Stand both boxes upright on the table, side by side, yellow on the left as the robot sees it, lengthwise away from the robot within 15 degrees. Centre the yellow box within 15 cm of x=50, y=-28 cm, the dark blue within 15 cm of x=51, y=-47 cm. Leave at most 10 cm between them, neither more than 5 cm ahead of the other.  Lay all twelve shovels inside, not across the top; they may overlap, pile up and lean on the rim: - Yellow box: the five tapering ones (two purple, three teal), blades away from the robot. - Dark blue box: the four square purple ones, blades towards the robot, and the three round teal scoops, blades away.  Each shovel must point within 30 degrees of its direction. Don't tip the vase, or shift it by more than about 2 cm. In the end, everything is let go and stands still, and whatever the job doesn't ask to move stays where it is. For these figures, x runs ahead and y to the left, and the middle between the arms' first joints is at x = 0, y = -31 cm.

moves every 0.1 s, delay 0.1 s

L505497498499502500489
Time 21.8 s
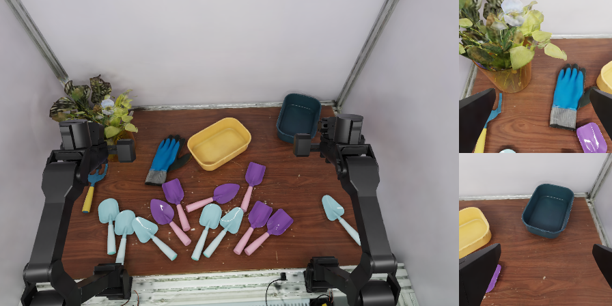C557 R569669370500562579600501500086 L413670366496564576600502504087

L510493496498503500489
L527494490494511501490
L541498485491518503491
L555504479485528508487
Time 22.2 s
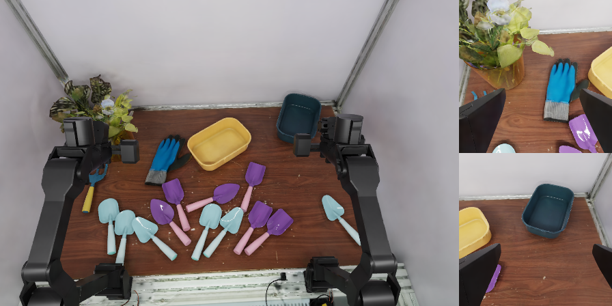C557 R569669370500562579600501500086 L420669363502569573600503494065

L562509476481535512494
L564517475480540514486
L563523475481542514495
L559535477484538512495
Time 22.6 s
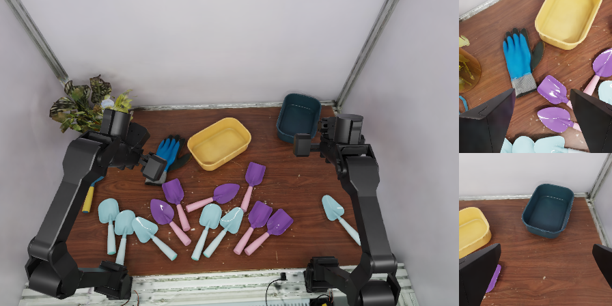C557 R569669370500562579600501500086 L444674354520587546584509446045

L556543478485535510505
L546555483488526507500
L538561486491519505500
L528567491495512503500
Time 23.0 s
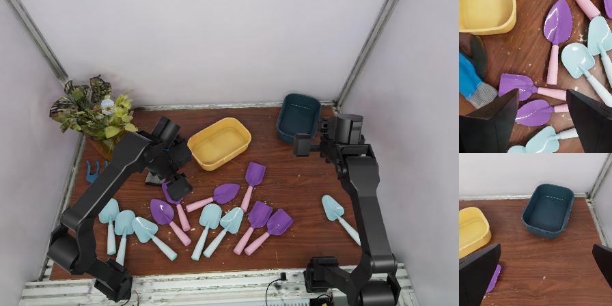C557 R569669370500562579600501500086 L465692346523596518551503414043

L521569494497508502500
L512562497498504501500
L507553499
L503535500
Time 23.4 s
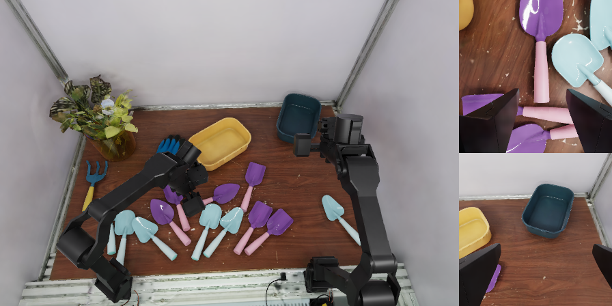C557 R569669370500562579600501500086 L472718344522597511543500410043

L501523500
L501508501
L501503501
hold
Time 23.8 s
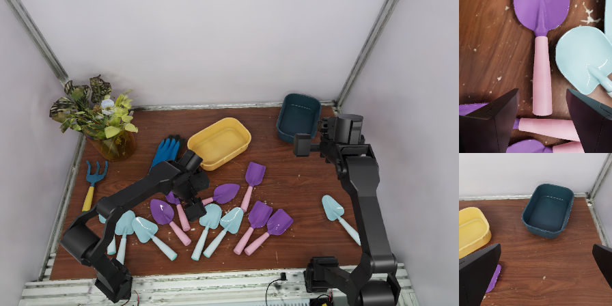C557 R569669370500562579600501500086 L472727344522597511543500410043

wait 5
L501505500
L501511499
L502522498499499500500
L502528499
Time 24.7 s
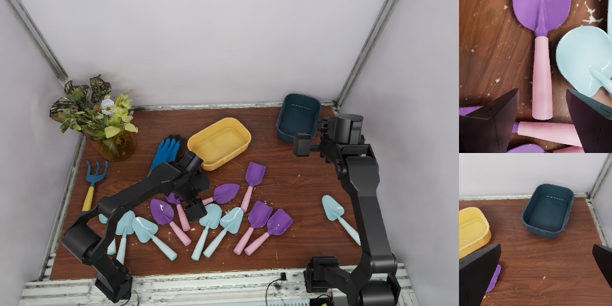C557 R569669370500562579600501500086 L472729344522597511543500410043

L502527499
L501522500
L500514500
L500509499
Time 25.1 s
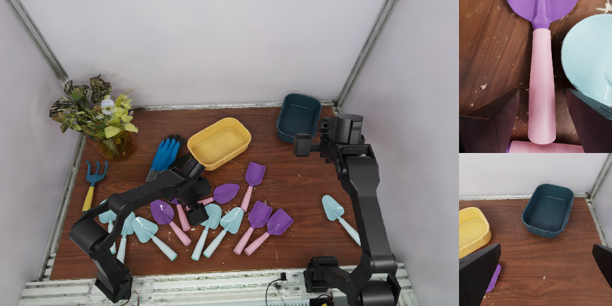C557 R569669370500562579600501500086 L473739343523597511544500410043

L500504499500499500460
L500503499500499500460
L500501500500500500472
L499501500500500500482
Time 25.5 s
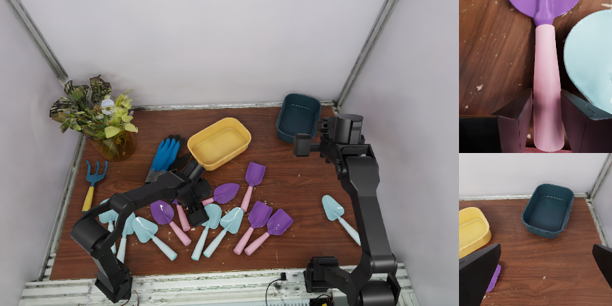C557 R569669370500562579600501500086 L473740343523597511545500411019

L499501499500500500482
L500501499500500500482
hold
hold
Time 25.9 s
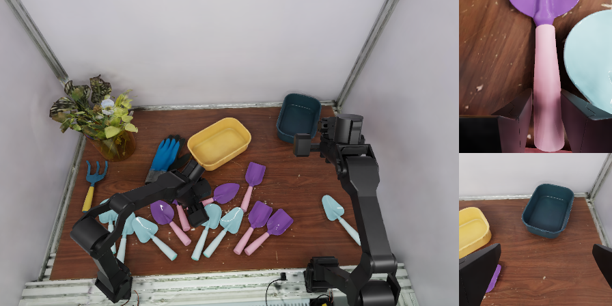C557 R569669370500562579600501500086 L473740343523597512545500411019

L500494500
L500488500
L502473509
L504462516502500500490
L509458534504498499490
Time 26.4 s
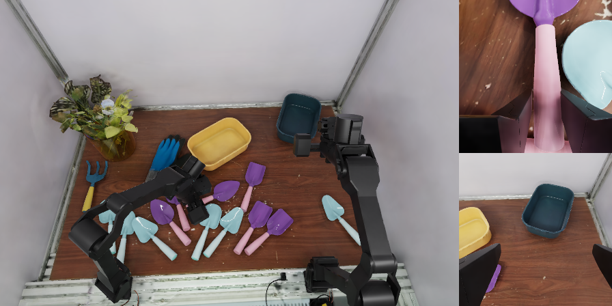C557 R569669370500562579600501500086 L473734345522597511545500411019

L513461548505497498490
L515470560506495497490
L516478563507494497490
L516486564507494497490
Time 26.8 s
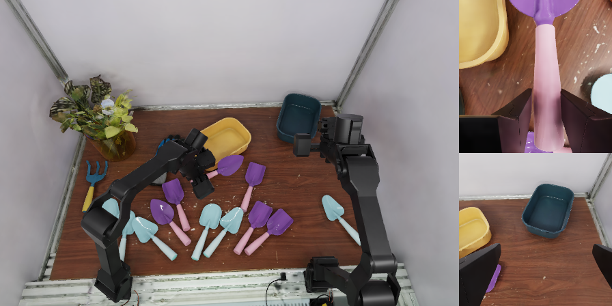C557 R569669370500562579600501500086 L478721365524595518549504413019

L515490563507495498490
L513495552505496498490
L510498542504497499490
L507501526
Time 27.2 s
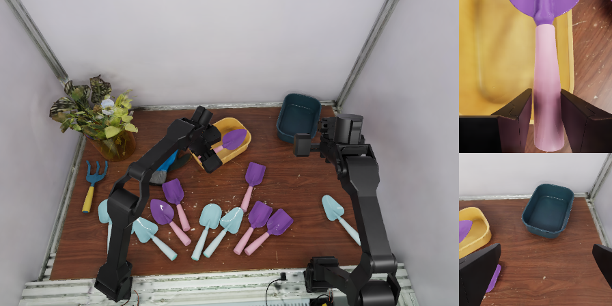C557 R569669370500562579600501500086 L483719387525593527555510417019

L504504516
L502502507
L501500503
hold
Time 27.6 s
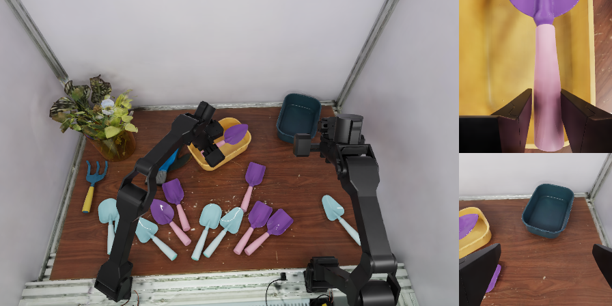C557 R569669370500562579600501500086 L485721393524593528555510417019

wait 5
L500506500499500500490
L500511501497500501490
L499523501496500502490
L499531501495500503490
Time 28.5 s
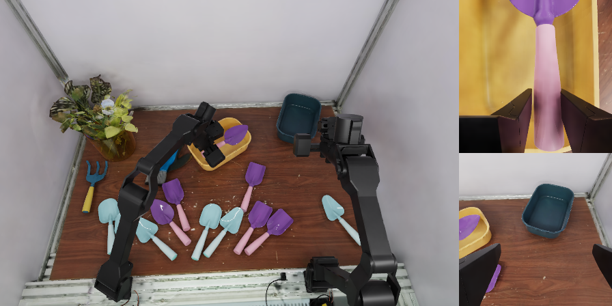C557 R569669370500562579600501500086 L485724393524594526555509417019

L499531501497500502490
L499526500
L500516500
L500510500
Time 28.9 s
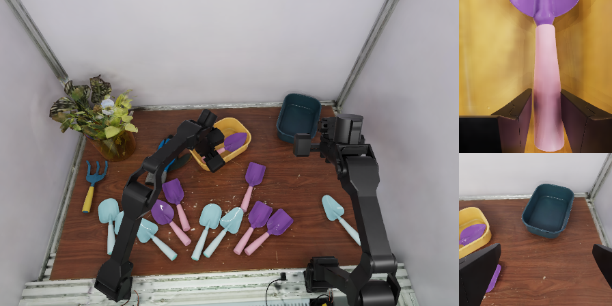C557 R569669370500562579600501500086 L484735393522595523555507417019

L500504500500500500519
L499503500500500500519
L500501500500500500518
hold
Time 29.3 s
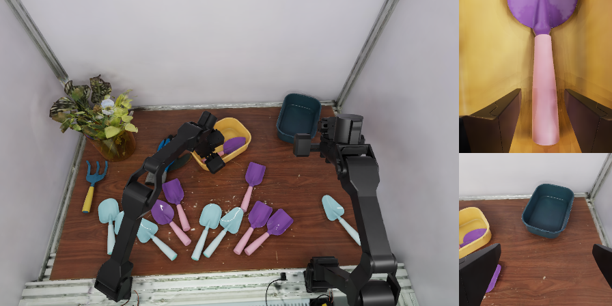C557 R569669370500562579600501500086 L484736393522595523555507417039

hold
hold
hold
R496497502503500502489 L499494499
R492494503505500503489 L499487499
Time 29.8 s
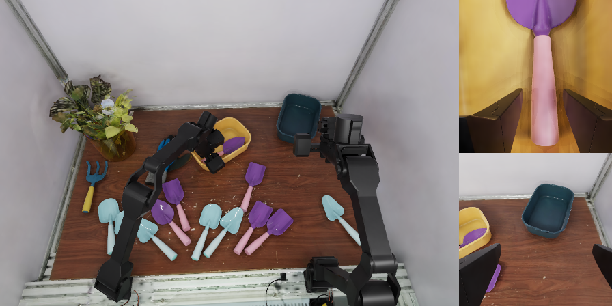C557 R569669370499562579600501500082 L484736393522595523555507417037

R477493509506501511488 L495472497
R465495514505502518492 L490460494
R451499520498506527485 L478452486501499501500
R444503523492508532495 L468449479501499502500
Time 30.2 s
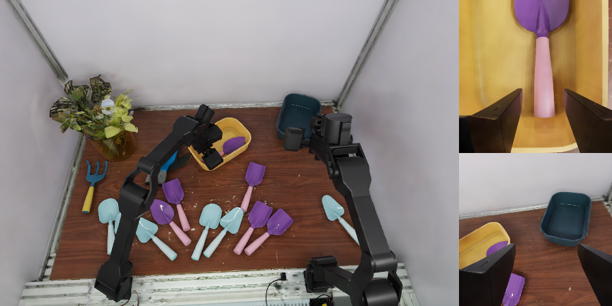C557 R558667374491556582598519498059 L482724391522595523555508417037

R440507523485512532484 L456457472501499503500
R443511523481515529495 L449465469502499504500
R444516521478517524483 L444476466502499504500
R448521521477518520500 L443481465502499505500
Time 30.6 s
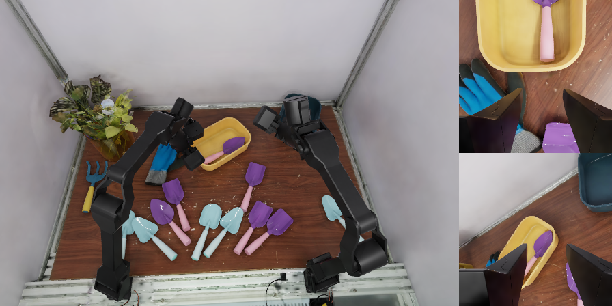C557 R534671382481568571580552472037 L464707380518595525556511418037

R451528519478517513495 L441487463502499505500
R454534518478516509507 L441490463503499505500
R460544516481514504500 L441494463502498506500
R464550514483512502500 L440496463502498507500
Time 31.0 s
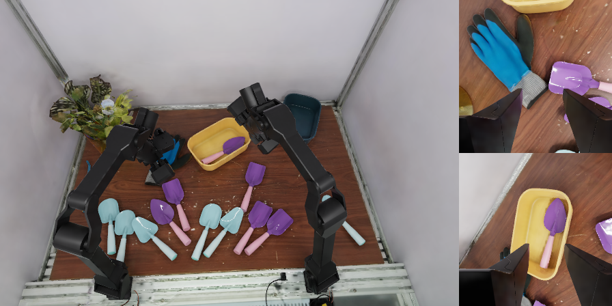C557 R515684389484584551562549438032 L441701365511595528556517419037

R472557511487508499500 L440498463502498508500
R479560509490505498500 L439500463501498509500
R488556506492503498500 L448502468500499508500
R493549504495502498500 L456503473500499506500
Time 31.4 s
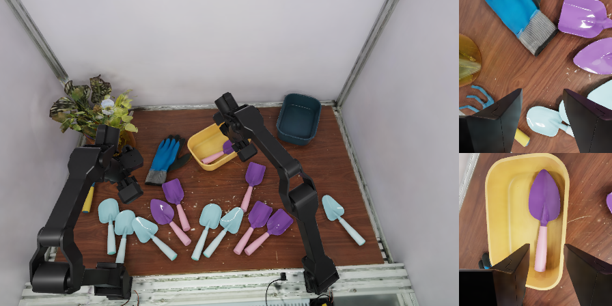C557 R504708392491593537555535425031 L418700350501595530556525421037

R497532502 L472506483500500504500
R498520501 L483506490500499503500
R500507501 L494504496
L497501498
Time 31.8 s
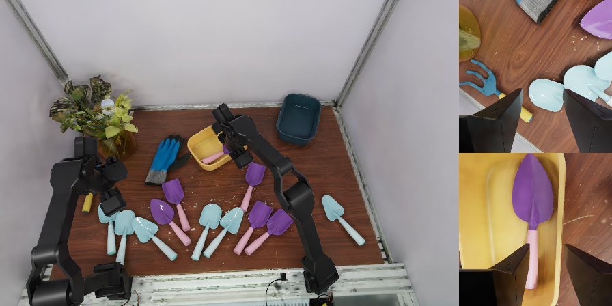C557 R503720392493594534555532423031 L408701343496595530555527421037

hold
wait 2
R500504501
R501509501
R502520500
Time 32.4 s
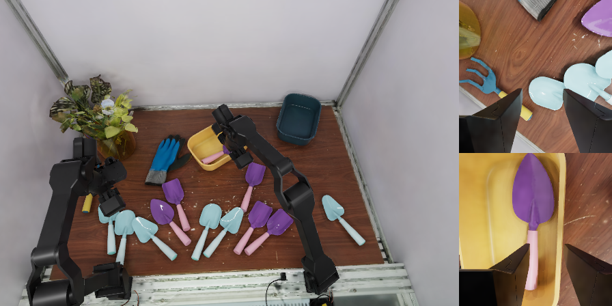C557 R503721393492594534555533423031 L407702343495595530555528421037

R503526501
R501525501
R500521501
R500513500
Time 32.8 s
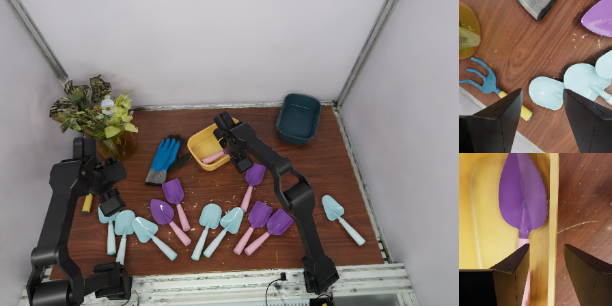C557 R504730393493594534554533423031 L407702343495595530555528421037

R500509500
R500505500499500500469
R500502500499500500469
R499500500500500500483
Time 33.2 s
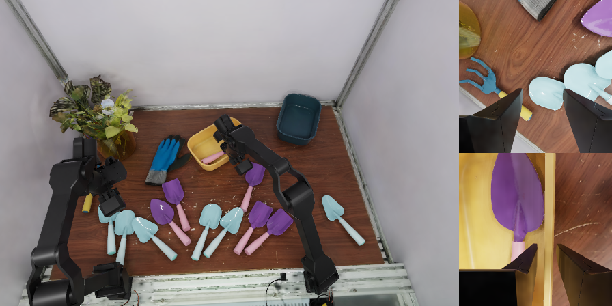C557 R504733393493594534554532422011 L407702343495595530555528421037

hold
hold
hold
hold
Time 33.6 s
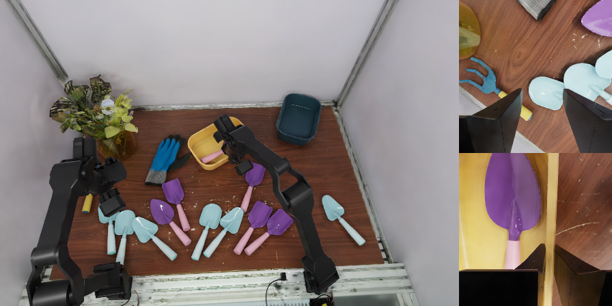C557 R504733393493594533554532422004 L407702343495595530555528421037

R500496500
R500492499
R500483498500496500497
R499475496500493500497
R498475492499484499497
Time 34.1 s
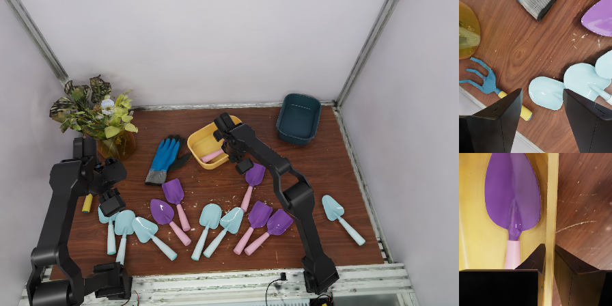C557 R504729392492594533557531424004 L407702343495595530555528421037

R498481488499476498497
R498490487499471497497
R497495488499470497497
R497499489499470497497
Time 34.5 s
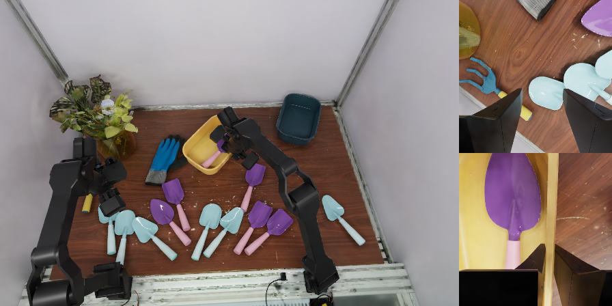C557 R503722388484595527579529446004 L407702343495595530555527421037

R498501489499470497497
R498503490500472497497
R498506489500473497497
R498514490500478497497
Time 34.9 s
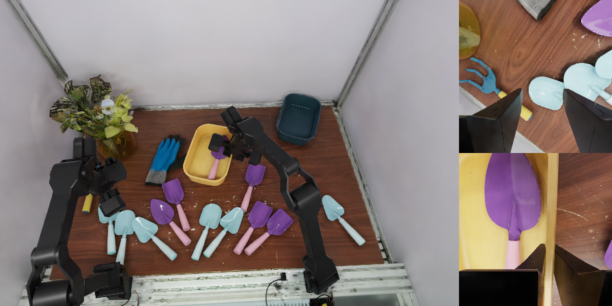C557 R503723384478596518595525481004 L407702343495595530555527421037

R498520491500482498497
R498521494500490499497
R499519497500495499497
R499513499
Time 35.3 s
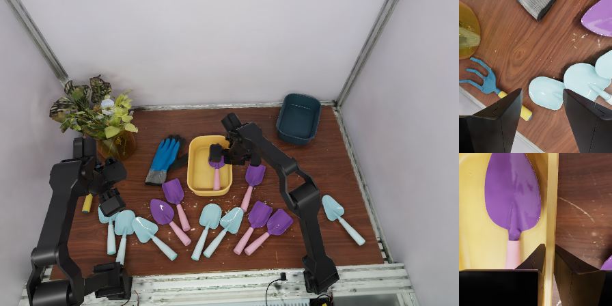C557 R503730381476596513597524502004 L407702343495595530555527421037

R499507500
R499503500500500501525
R500503500500500500525
R500501500500500500521
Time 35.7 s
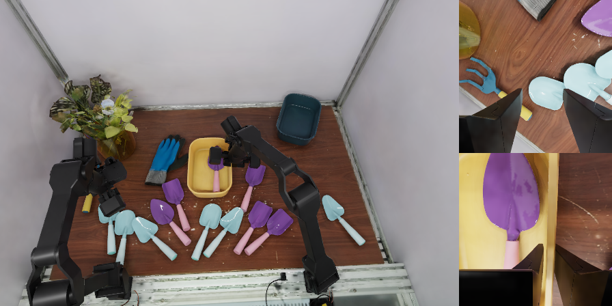C557 R502733380476596513597524502018 L407702343495595530555527421037

hold
hold
hold
hold
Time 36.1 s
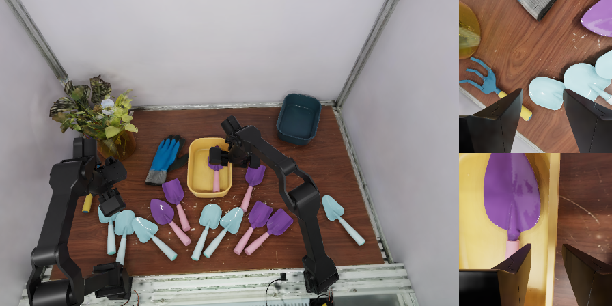C557 R502733380476596513597524502029 L407702343495595530555528421037

R501495499
R501488498
R509478488495503499500
R516472478490506497500
R528481463480514493500
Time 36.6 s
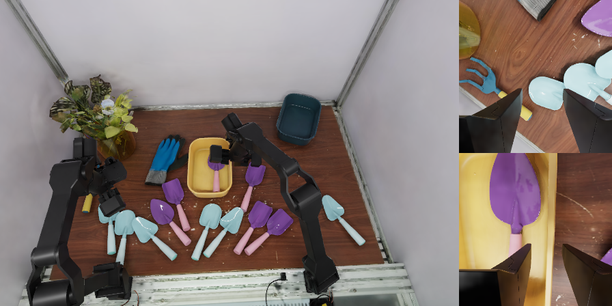C557 R504727378478597510597523500029 L407702343495595530555528421037

R535492451472520490500
R534504452473519490511
R529510459479515492511
R518514476488508495506
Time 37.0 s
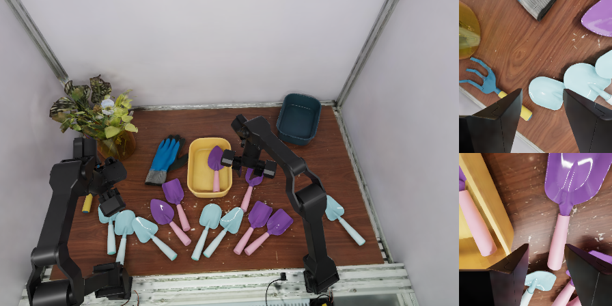C557 R517723361490598481596504471037 L407702343495595530555528421037

R509514488495504498500
R502507497
R501503499
hold
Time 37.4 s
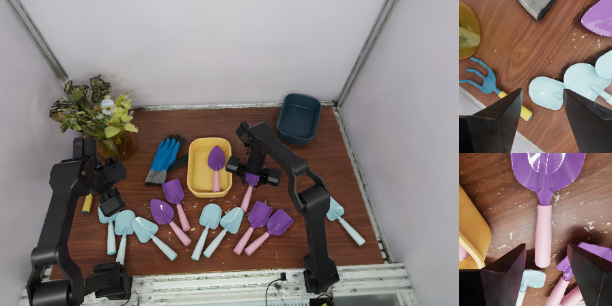C557 R521728356491597476594500466039 L407702343495595530555528421037

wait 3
R500505500
R500511499
R500522497
R499530498499499500500
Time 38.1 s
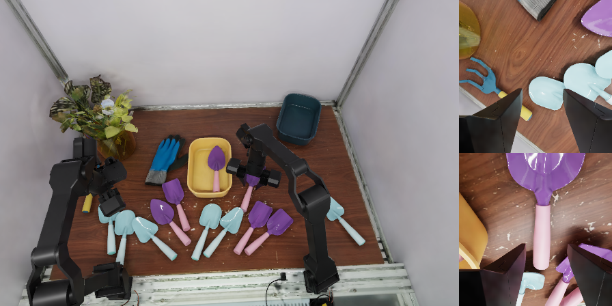C557 R521730356492597475594499466039 L407702343495595530555528421037

R500529499
R500523500
R500515501
R500509500
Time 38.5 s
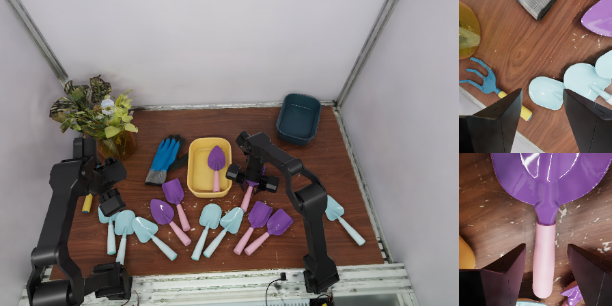C557 R521740355492596475594500467039 L407702343495595530555528421037

R500504500500500500461
R500502500500500500461
R500501500500500500476
R500501500500500500485
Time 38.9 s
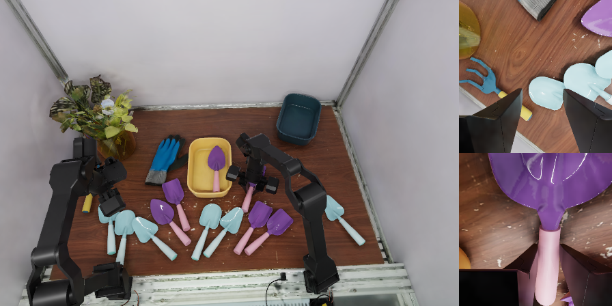C557 R521742355492596475594499467017 L407702343495595530555528421037

R500501499500500499485
R500501499500500499485
hold
hold
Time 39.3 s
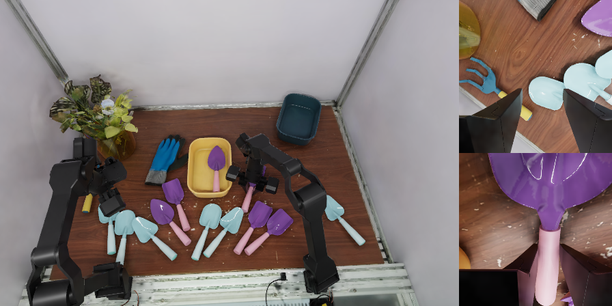C557 R521742355492596475594499467017 L407702343495595530555528421037

hold
R501494500
R501487501
R505472507503496502490
R510459512504493503490
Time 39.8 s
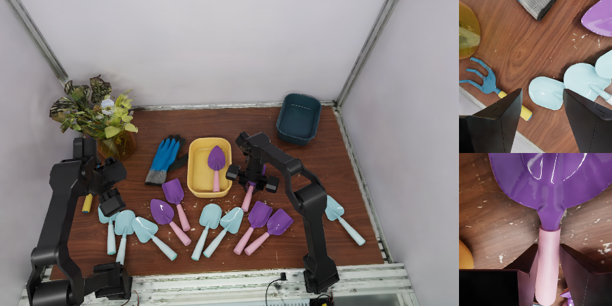C557 R521739356492596475594499467017 L407702343495595530555528421037

R521453527510482506490
R530454537515473507490
R535463543520463506490
R534472544522459504490
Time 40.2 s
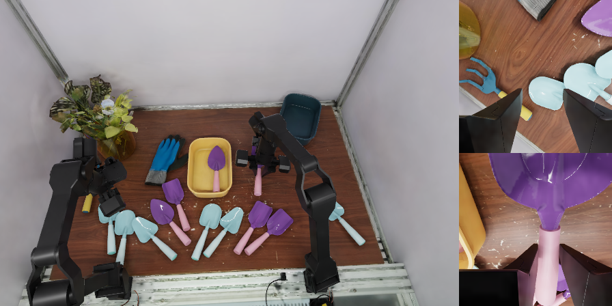C557 R530722367488598486599511495017 L407702343495595530555528421037

R533480542522456500490
R532483542523455497490
R530487540523455493490
R530488539523456490490
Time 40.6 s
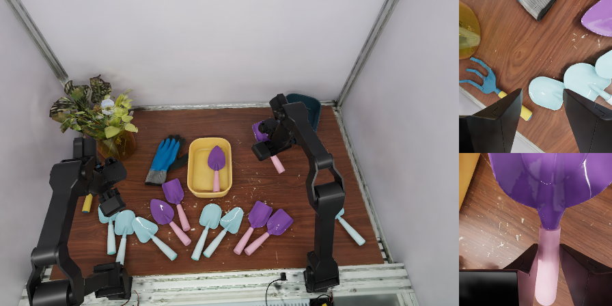C557 R543715384488599508582506556017 L407702343495595530555528421037

R529490538522456486490
R529491537522457483490
R529492537520458479490
R530492538520459476490
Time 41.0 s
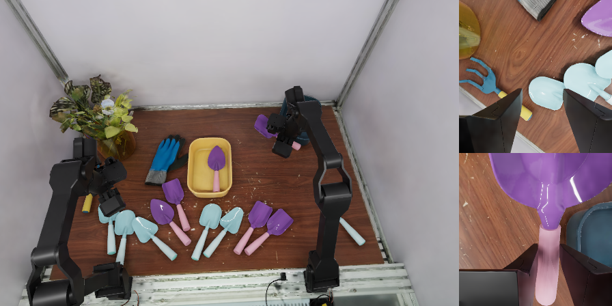C557 R554712400491595531533473590017 L407702343495595530555528421037

R530492538519460473490
R530495538517461471490
R532494540516463467490
R534494542515466465490
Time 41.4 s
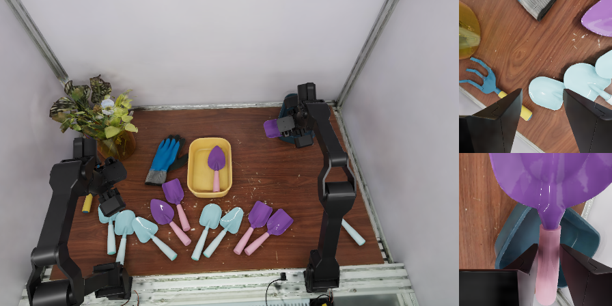C557 R565710415499585552468450581016 L407702343495595530555528421037

R537495545513469463490
R537495546511470462490
R535498543508477467490
R531500539506483472490
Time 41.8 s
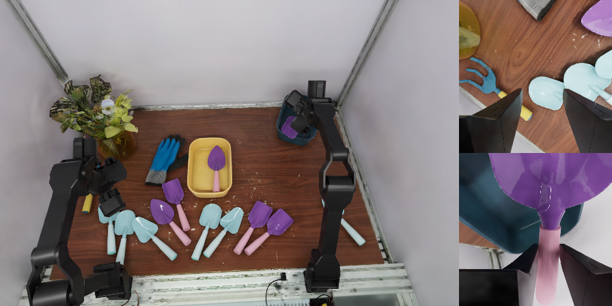C557 R580710433509573568418467546016 L407702343495595530555528421037

R521503525504491484490
R511506514502495491490
R504504506501499497490
R501501502
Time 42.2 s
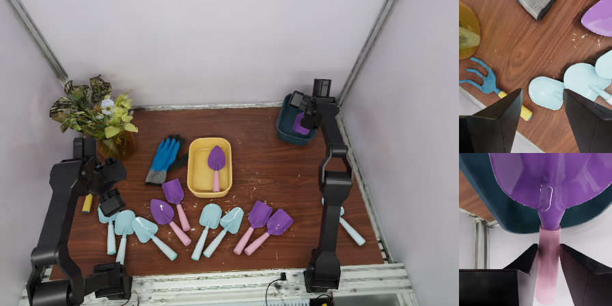C557 R587713442514567573407483534016 L407702343495595530555528421037

R500497501
R500497501
R500497500
R500498500
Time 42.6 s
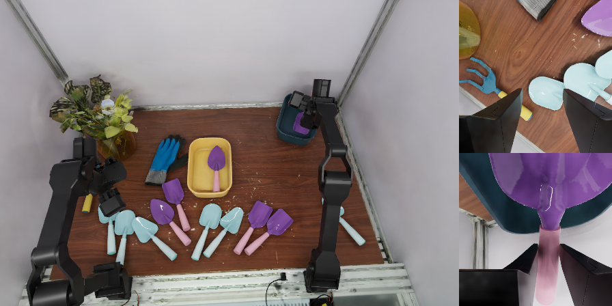C557 R587713443514567573407483533016 L407702343495595530555528421037

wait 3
R500506501499500499490
R500513500497500499490
R499526500494500498490
R499536501493500497490
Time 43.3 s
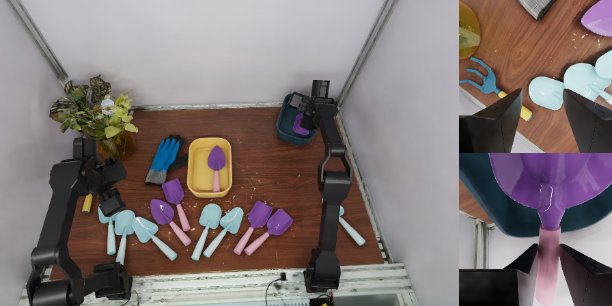C557 R587716443515568572407485534016 L407702343495595530555528421037

R500535501493500497490
R501530500494501498490
R501518500496500498490
R500511500
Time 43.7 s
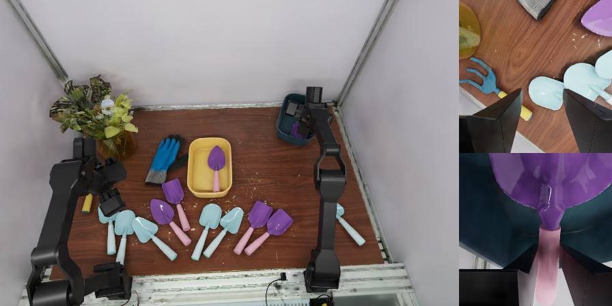C557 R587729442518573565407491535016 L407702343495595530555528421037

R500506500499500500519
R500503500499500500519
R500501500499500500518
R500502500
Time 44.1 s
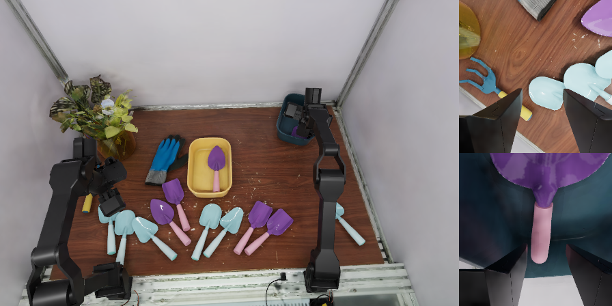C557 R587731442518574565407492535036 L407702343495595530555528421037

hold
hold
hold
hold
